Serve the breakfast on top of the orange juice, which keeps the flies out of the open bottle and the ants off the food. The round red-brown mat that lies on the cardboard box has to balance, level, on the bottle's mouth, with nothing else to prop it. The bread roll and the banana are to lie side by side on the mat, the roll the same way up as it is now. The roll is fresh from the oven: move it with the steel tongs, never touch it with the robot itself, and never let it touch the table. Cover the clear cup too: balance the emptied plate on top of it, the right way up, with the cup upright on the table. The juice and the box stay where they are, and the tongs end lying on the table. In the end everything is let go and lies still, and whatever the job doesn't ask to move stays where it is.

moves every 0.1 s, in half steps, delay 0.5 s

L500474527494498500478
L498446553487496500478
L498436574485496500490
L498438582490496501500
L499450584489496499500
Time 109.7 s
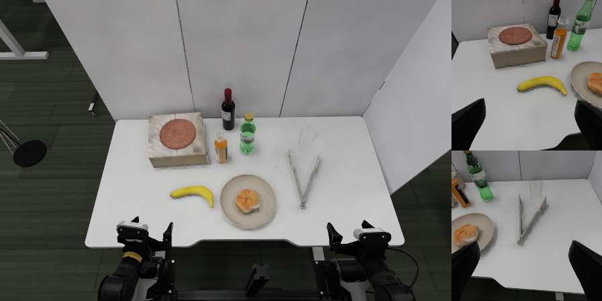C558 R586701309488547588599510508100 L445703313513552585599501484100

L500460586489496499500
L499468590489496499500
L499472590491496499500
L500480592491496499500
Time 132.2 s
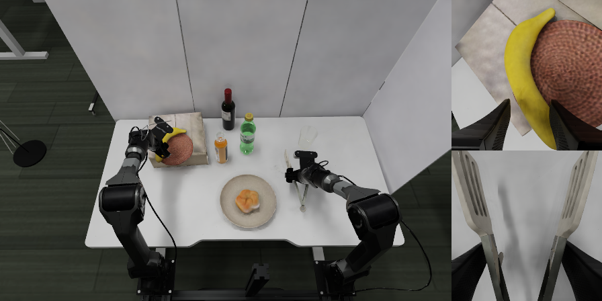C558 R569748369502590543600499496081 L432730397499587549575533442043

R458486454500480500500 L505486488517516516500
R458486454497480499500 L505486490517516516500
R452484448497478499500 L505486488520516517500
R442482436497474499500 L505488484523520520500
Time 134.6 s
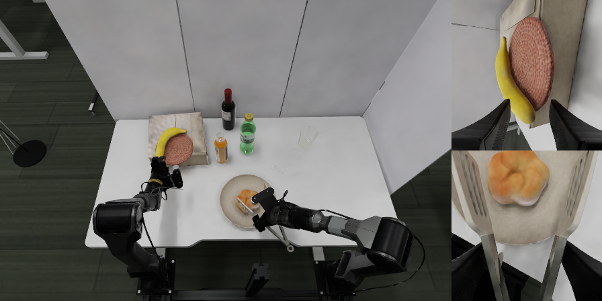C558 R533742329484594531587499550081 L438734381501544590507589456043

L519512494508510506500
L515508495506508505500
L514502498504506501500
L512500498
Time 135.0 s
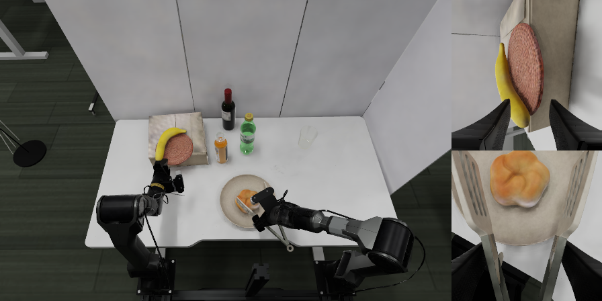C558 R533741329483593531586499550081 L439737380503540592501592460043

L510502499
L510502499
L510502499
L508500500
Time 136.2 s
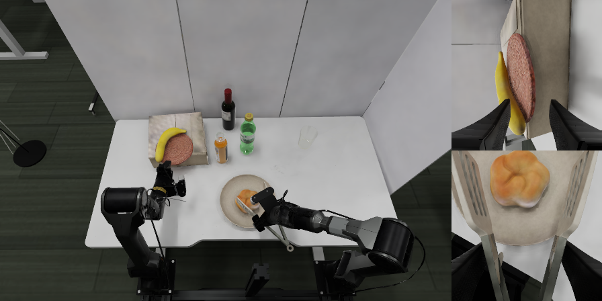C558 R533741329483593531586499550081 L442739379506537593498593463043

R487554504491498497500 L502506520503500501500
R488556510 L504514539506500500500
R485548519 L505516555509500501500
R485540526 L501512563513500500500
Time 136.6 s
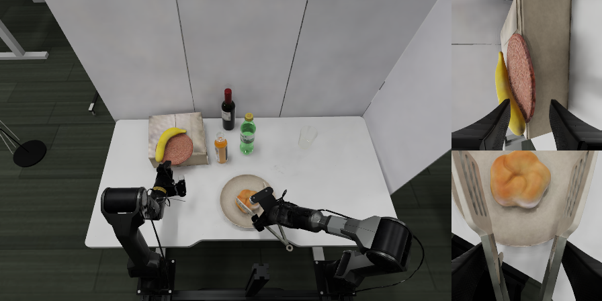C558 R532744330486595528586498551081 L442739379506537593498593463043

R491526518 L497504545509498501500
R493514513 L495498525507498502500
R496506508499500503494 L495488512505498503494
R499506504499500503494 L495480510507498502494
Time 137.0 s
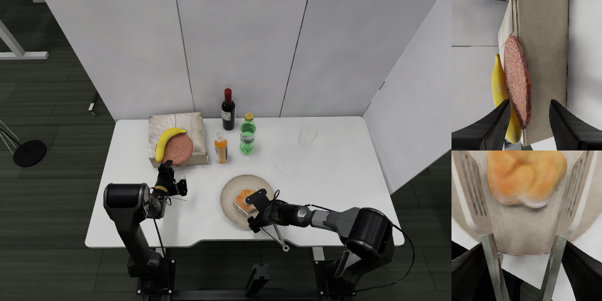C558 R530752331487596524585498553081 L443742382508536593498593464043

R499506504498500501488 L495476510509498501488
R499506503498502501488 L495470510511498501488
R498506501498502501488 L494458508513498500488
R500504500500502500488 L494450508513498500488
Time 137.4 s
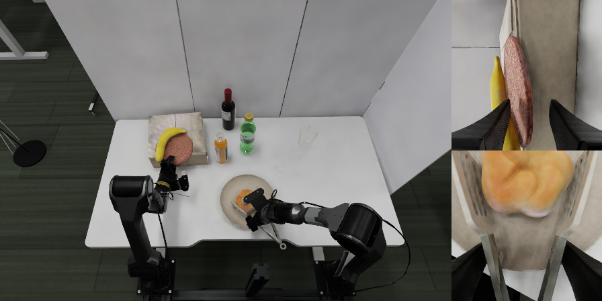C558 R529755332487596524585498552079 L443743387508533594498594467040

R500502500500500500488 L495448506513498500488
R500502500500500500494 L495450504513498500489
R500470500500500500494 L496438495515498500491
R502438499500500500494 L500422487516498499494
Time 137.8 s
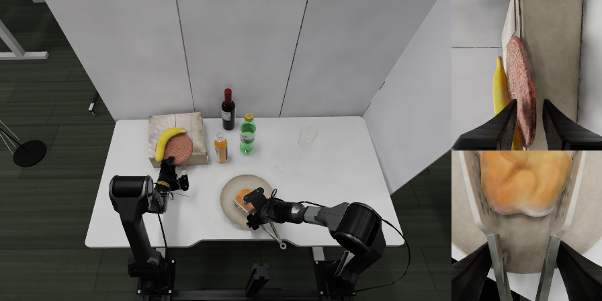C558 R529755333487596524585499552068 L443741387508531595498595469024

R511400501500500500504 L530414474518502498495
R519376500503502501500 L558412465520506498495
R532384501505502503500 L568426464516508499495
R540400502506502505500 L565442467515506500504
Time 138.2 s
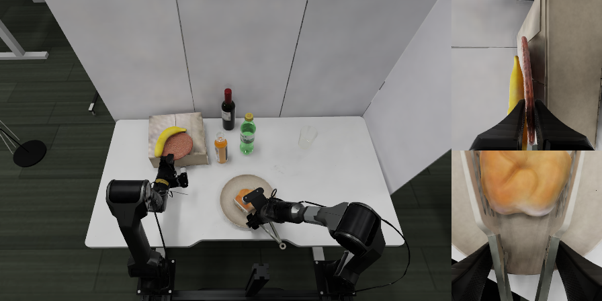C558 R529755333487596524585499553068 L443733388508523597498597477007

R545410503506502505500 L559452469513506500500
R534440502 L536466480509502501500
R530440503506502505500 L536466480508504500500
R533432506508502506500 L546462479508506500500
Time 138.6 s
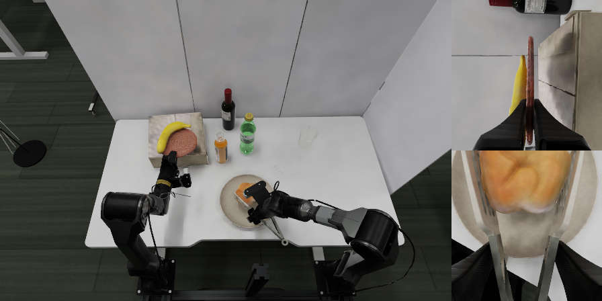C558 R530738334485596525586500551067 L452720383513514598499599486007

R540418506511502507500 L561460473508510500500
R528438504508500504500 L540470481504506501500
R516436510509500503500 L543476482504504501500
R507428517512500505500 L555478481502506499500
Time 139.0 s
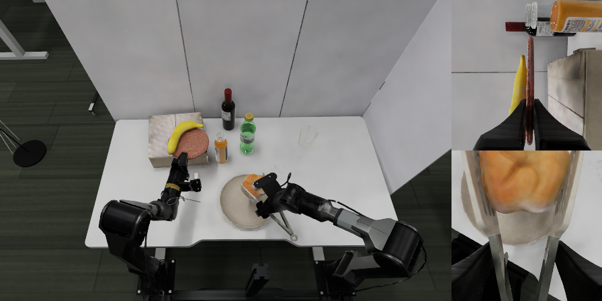C558 R535727335483594528587501550067 L462715378517510598498599490007

R503414522514502506500 L566474477504510499500
R487418533514500506500 L571474478504508499500
R476430543514498506500 L573476479506508498500
R469442547513496502500 L567480481504506499500
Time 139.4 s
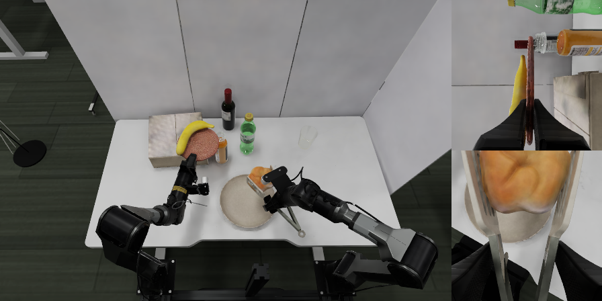C558 R539717336480593532587502549067 L471712374523508597497600492007

R478462536510498499500 L547484490
R480472531508498500500 L537488492504500499500
R484478528506498498500 L534488496
R484478528506496498500 L532488496506500498500
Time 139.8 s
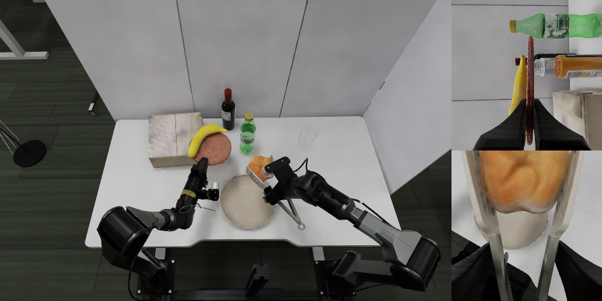C558 R536704341475589539587504548067 L483711369530508595496600493007

R487480525506498498500 L527486498506500498500
R490482520 L521486500
R492486515504498499500 L519486500
R494486514 L516486503
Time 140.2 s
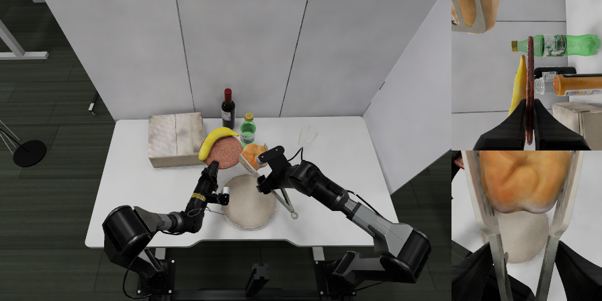C558 R531700347473587542587503549067 L491711366533509594496600492007

R496486514504498501500 L516486503
R494484514 L515486502505500496500
R493486513 L515486502
R496488508 L509486503
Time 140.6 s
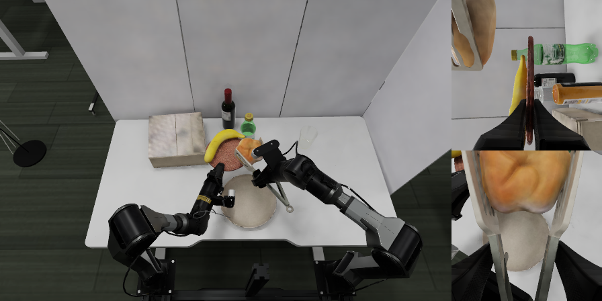C558 R528698351472586543586503550067 L495711364535508593495600493007

R501490502 L508484504
R502492499 L504484507
R502492499 L502484508
R502492499 L502484508
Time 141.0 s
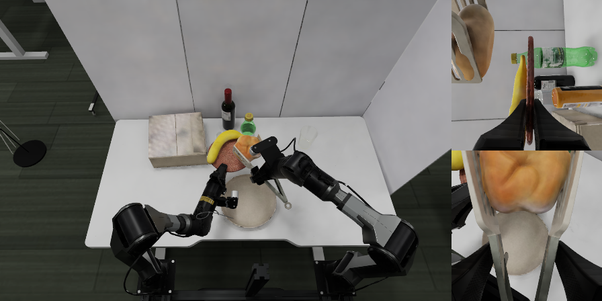C558 R527697353472586544586502551067 L497712364535508593495600493007

R502494499 L502484508
R501496497 L500488506
L499492503
L499496503
hold
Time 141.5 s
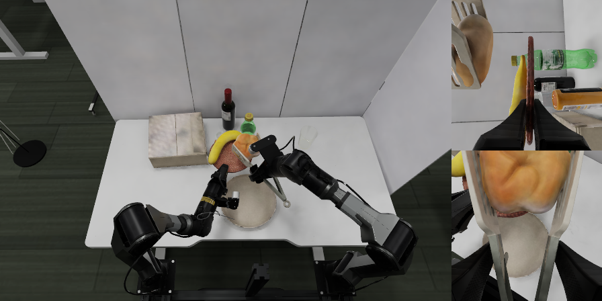C558 R526696354472585544586502551067 L498711364535508593496600493007

hold
hold
hold
R491514511492498496500
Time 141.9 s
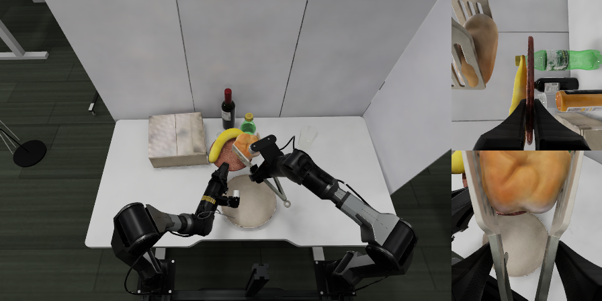C558 R527696354472585544586502551067 L499710364535506594497600495007

R480532523485496492500
R481542525483496493500
R485546519486498494500
R493540511491498497500
R496534508
R495524506
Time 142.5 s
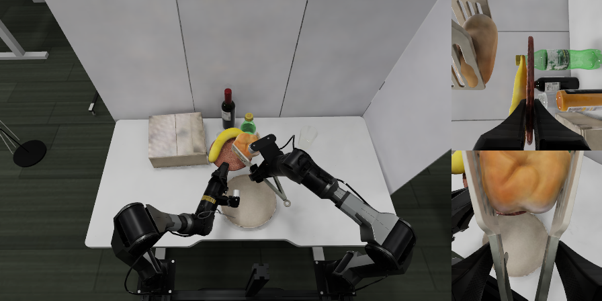C558 R525696355473587542586502552067 L499710364535506594497600495007

R495518504
R497514503498500501514
R497514503498500501513
R497514503498500501506
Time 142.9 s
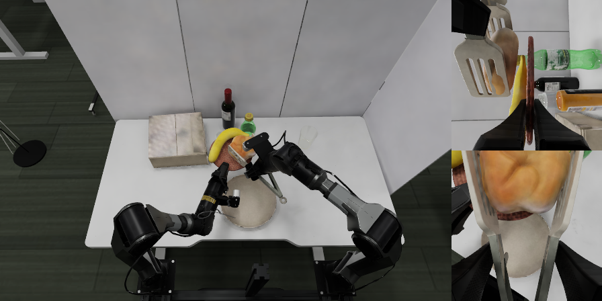C558 R524702357475590536585503553067 L499710364535506594497600495007

R497514503
R499512503
R498508501
R500504500
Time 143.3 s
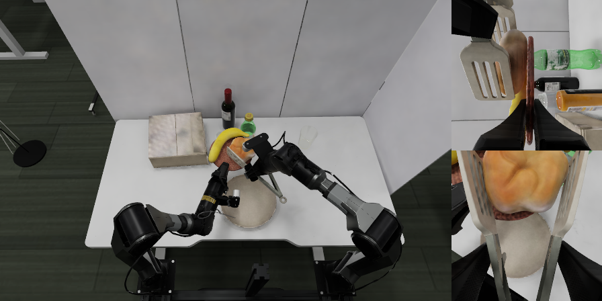C558 R524703357474590536585503553080 L499710364535506594497600495007

hold
hold
hold
R513482481505500503500
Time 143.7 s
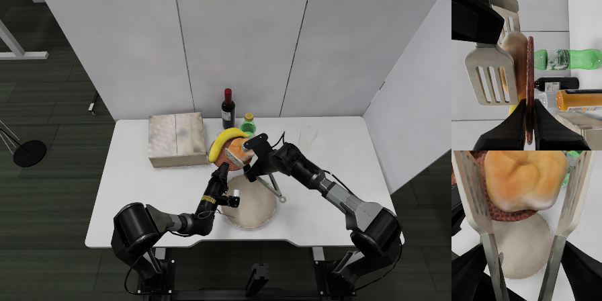C558 R524704358474590536585503553080 L499710364535506594497600495007

R526464463508500504500
R522462464508500506500
R537478465508502506500
R556502466507502502500
R572514461507502502500
R552506478507502502500
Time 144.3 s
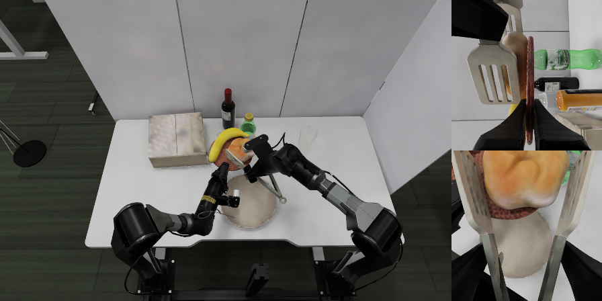C558 R525703356474590536585503553080 L499710364535506594497600495007

R547516498507502502500
R550530512
R559544515502502499500
R543532510
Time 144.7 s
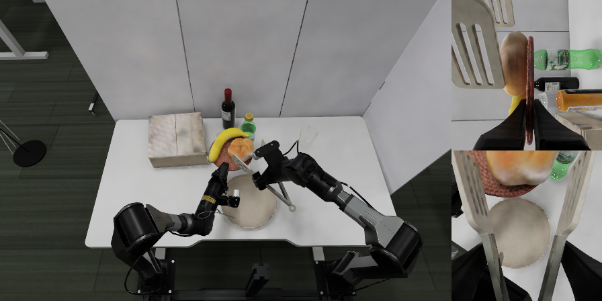C558 R533703349472588538585504552080 L499710364535506594497600495007

R536536516503502501500
R536542527504504501500
R540554534504508501500
R527540527503506501500
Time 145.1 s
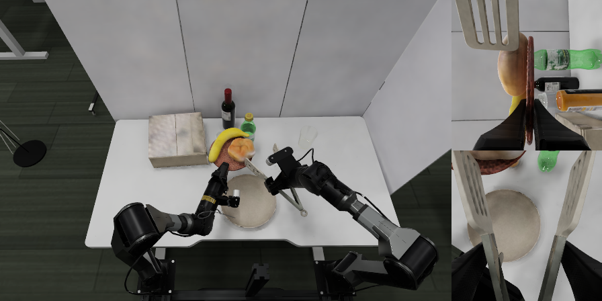C558 R543708349473587540586503551080 L499710364535506594497600495007

R520546531502506499500
R517552541502508499500
R519564548502512499500
R514548538502510499500
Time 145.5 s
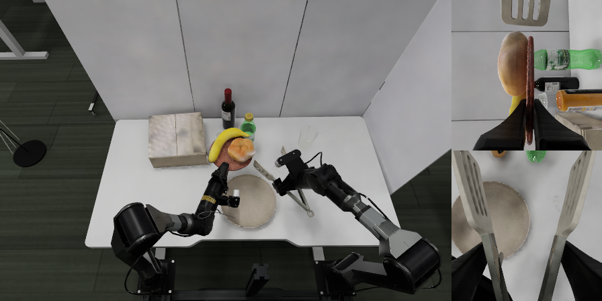C558 R550716352474587541587502549080 L499710364535506594497600495007

R514548539502510499500
R515550548502510499500
R519560555502512499500
R515546541502510499500
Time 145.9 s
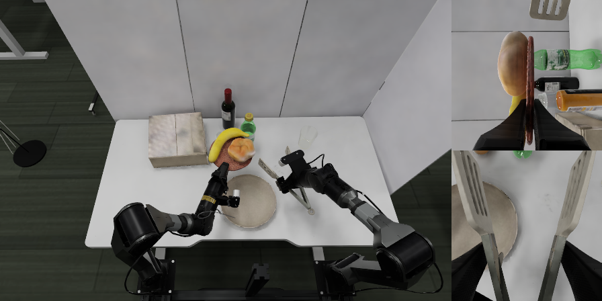C558 R553725358477587543590502544080 L499710364535506594497600495007

R515546541504510499500
R516554543503510497500
R517564549501512497500
R514548538502508499500
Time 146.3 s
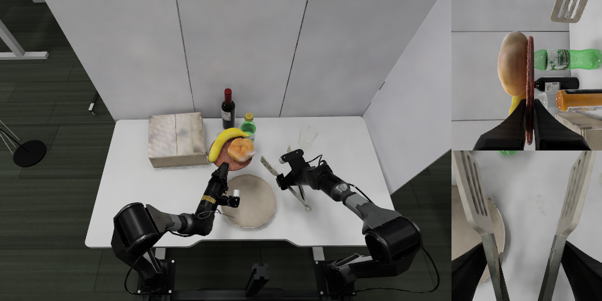C558 R556735365479587544592502539080 L499710364535506594497600495007

R508548533504506499500
R506556532504504501500
R505554528504504501500
R503552518 L490500516
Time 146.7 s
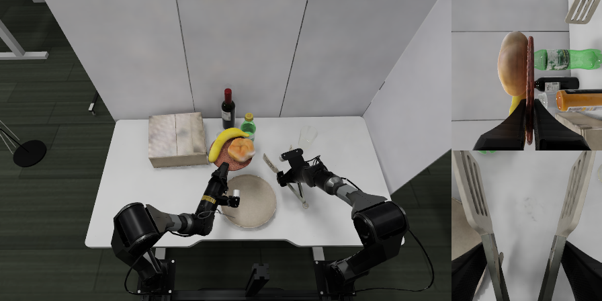C558 R558745372483588545594501534080 L499710364535506594497600495007

R500550508 L481498533500502500500
R499534503 L472496553502506499500
R500518500 L469496562502508499500
L482496543502508499500
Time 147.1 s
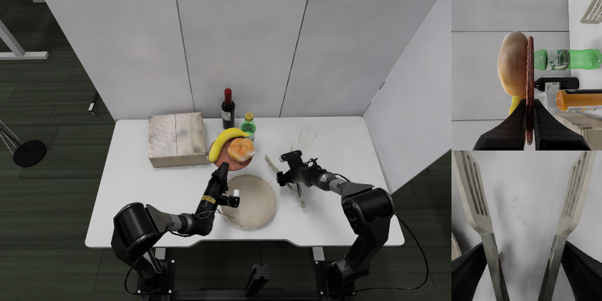C558 R560755376485588546595500531080 L499710364535506594497600495007

R500500500500502500520 L487502538502510499500
R500500500500502500520 L487508538502510499500
R500500500500500500509 L485510538504508499500
L487510533502508499500
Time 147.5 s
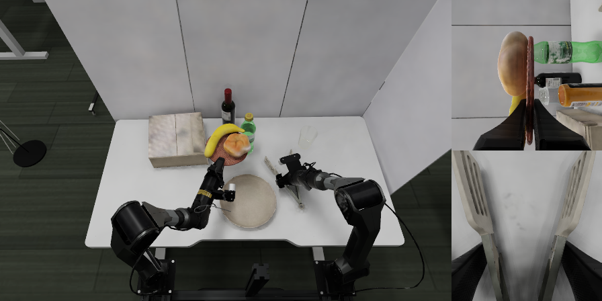C558 R560761377485587547595500530080 L493709372534505594497600495007

L489506526504506499500
L492502521505506496500
L493500517505506496500
L495500516505504496500
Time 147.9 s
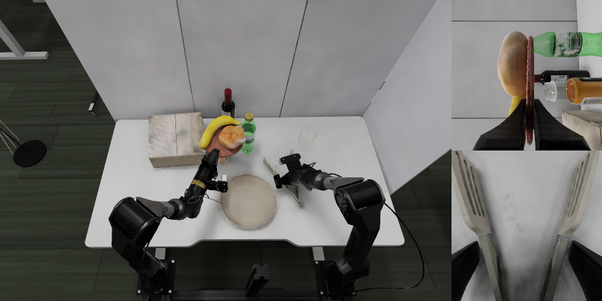C558 R560761377485587547596500530099 L489709379538504593498600497007

L494500514503504497500
L494500514504504499500
L494500514504504499500
L499498509
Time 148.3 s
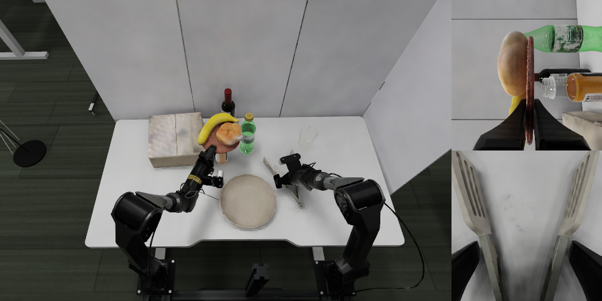C558 R560761377485587547595500530099 L487711383540503592498600498007

L501498504
hold
hold
hold
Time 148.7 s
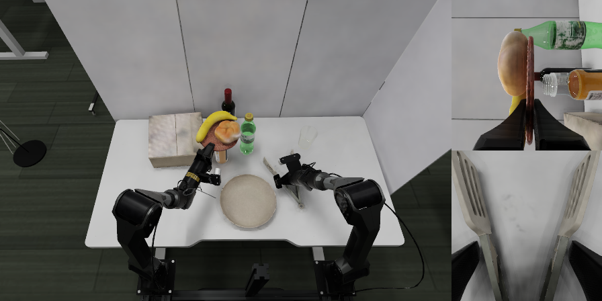C558 R560761377485587547595500530099 L486711386542502591499600499007

R499470496 L504510501499500498500
R499442496498502501500 L506520500494500502500
R497434497 L504522501492500502500
R483434480497510509500 L504514501
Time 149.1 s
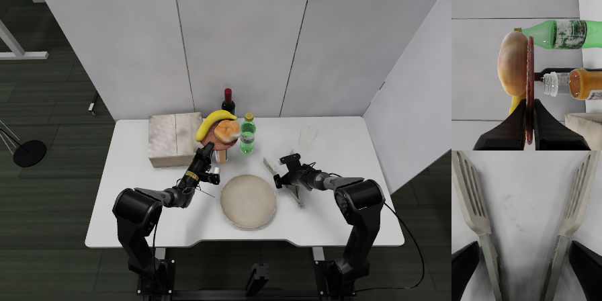C558 R560761377485587547595500530099 L486711386542501591499600499007

R470438463495518518500 L504512499
R469450461495518518500 L504510499
R469464447492524521494 L502508499
R465472435489528524494 L502508499
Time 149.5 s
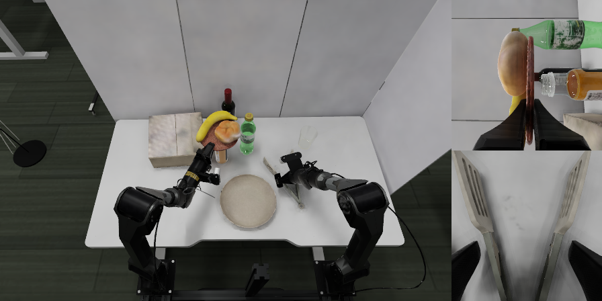C558 R561755377486587547596501529099 L486712386542502591499600498007

R465478427486534528488 L502516499
R466482425486534529488 L502522499
R470486425484536530488 L500516500
R472486425484536530488 L499504498
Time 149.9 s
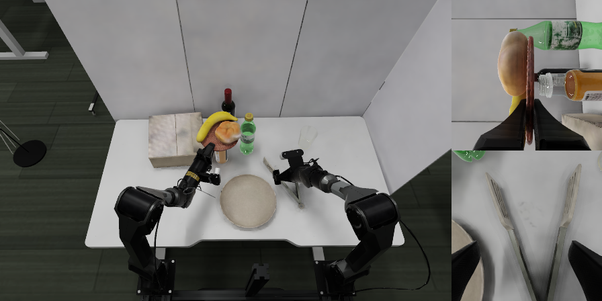C558 R556746372482586547597510520097 L486713386542503590498600498007

R477488426484536528488
R479492425482534529488
R484494423481534527488
R486496423479534527488
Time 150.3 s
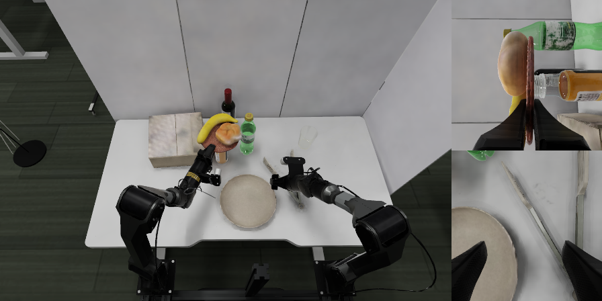C558 R550742360477586545597525501080 L486715386542505590498600496007

R491498423479534526488
R493502425479534526488
R497502449484524517488
R498506454484522516488
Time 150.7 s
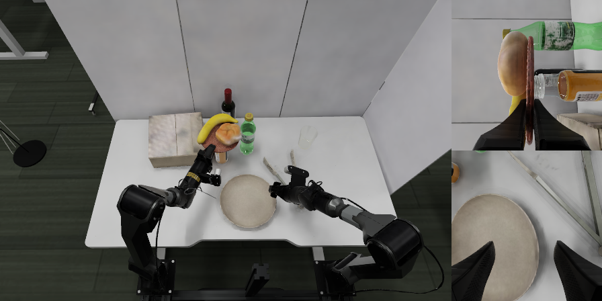C558 R546740348471586543590540481061 L486715386542505590498600496007

R497506457486520515488
R498508454485520513491
R497514465487518512495 L500504500500500500514
R495516476490514509500 L500504500500500500508
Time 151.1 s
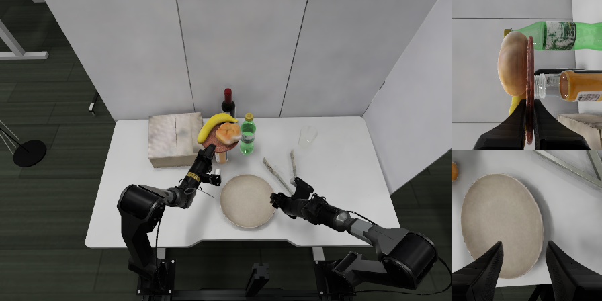C558 R544740337467586540578548461043 L486715386542504591498600496007

R493518485494510508500 L500506500
R491514490494510508500 L500510500
R493516490494508506500 L500510500
R493518490494508506500 L500510500
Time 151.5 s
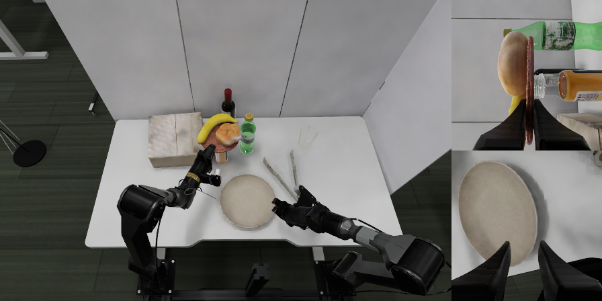C558 R544741330465586537570550449029 L486715386542504591498600497012

R495520489495508506500 L500510500
R495516491497506503500 L500508500
R496510495 L500504500
R497506499
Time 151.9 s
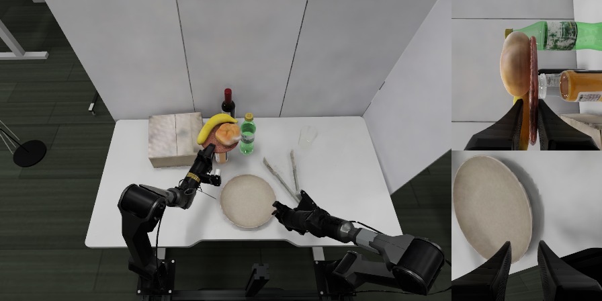C558 R543743329464586536565551444029 L486715386542503591499600497015

R499504498
hold
hold
hold
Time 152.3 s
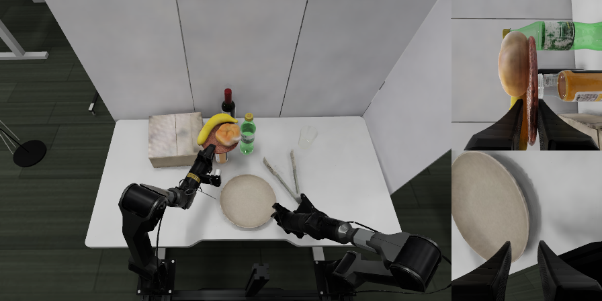C558 R542745327463586536561551439029 L486716386542504591498600497015

hold
hold
hold
R491526511 L500502500500500500513
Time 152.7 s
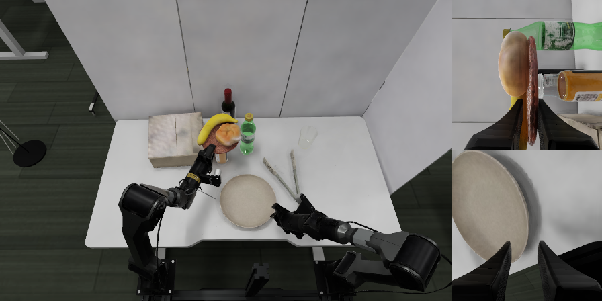C558 R542745327463586536561551440029 L486716386542504591498600497015

R481552521 L500502500500500500513
R478558524 L500502500500500500507
R478548524
R482538522
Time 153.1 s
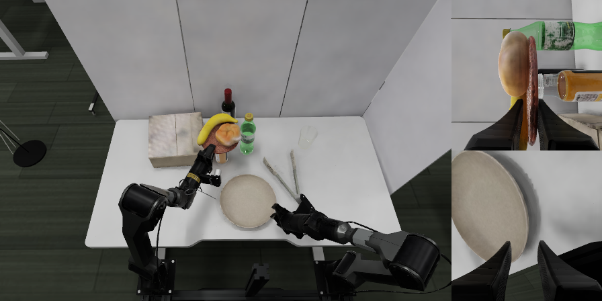C558 R542745327463586536562551440029 L486716386542504591498600497015

R483534520
R486518517
R492504515
R494496514501502504472
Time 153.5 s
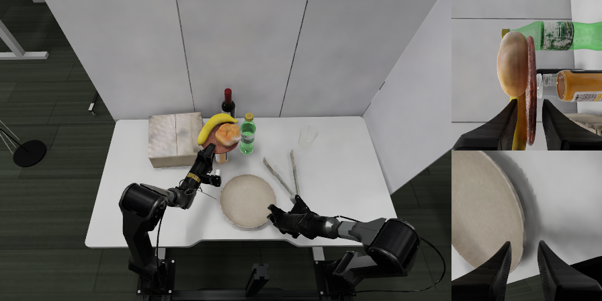C558 R539754330464587535563550441029 L486716386542504591498600496027

R495494512501502504472
R497494509501504504487
R500496506
R500496506
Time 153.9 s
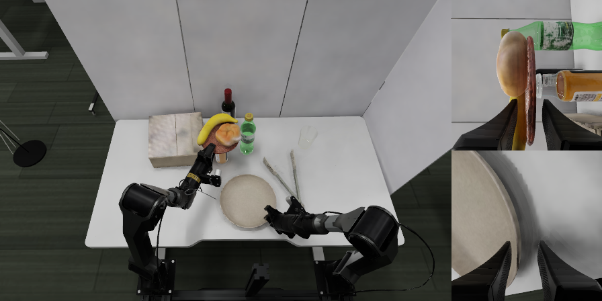C558 R538759331464587534563550440029 L486716386542504591498600496027

R500496506
R499498504
R499498503
R499468504
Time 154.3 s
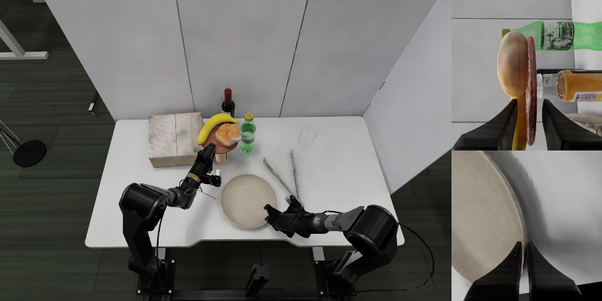C558 R537759331463586535562551441005 L486716386542504591498600497027

R499438504
R499434504
R511436522503506501496
R526438536501512502496
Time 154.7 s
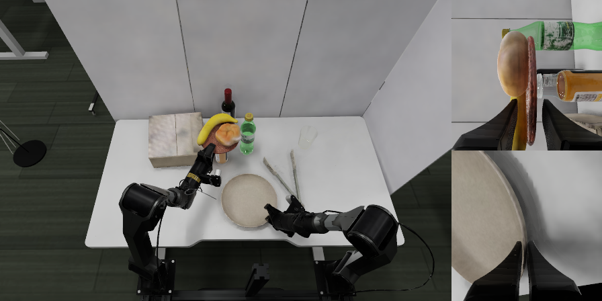C558 R538759332463586535562551440005 L486716386542504591498600497027

R536436547501518502496
R525452534503512501496
R529462539504514501496
R537466551504518501496
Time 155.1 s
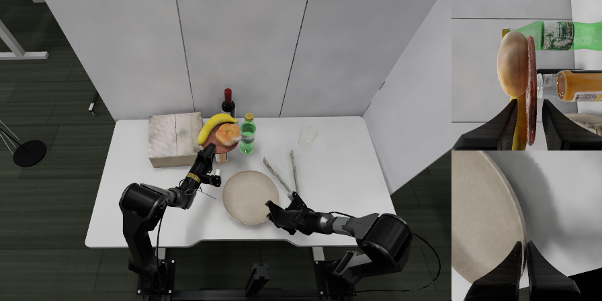C558 R539751333465587536561550439005 L486716386542504591498600497027

R547462565504522501496
R533468552504516501496
R533468552504516501496
R539468557504518501496
